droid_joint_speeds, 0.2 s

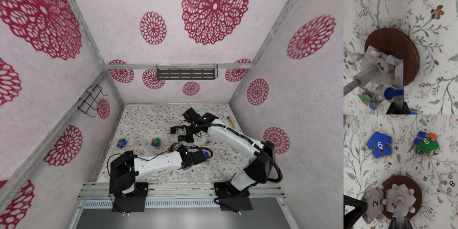R joints 41 98 90 -61 -26 -48, 240 10 195, -5 54 -84, 100 8 -1, 10. L joints -73 100 74 -58 -25 12, 165 4 105, 45 4 -89, -89 -9 -45, 9. Camera -56 59 799, 64 0 -77, 0 -100 0

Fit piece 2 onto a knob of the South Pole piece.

[0.00, 0.00, 0.00, 0.00, 0.00, 0.00, 1.00, 0.00, -0.01, -0.01, 0.00, 0.00, 0.00, 1.00]
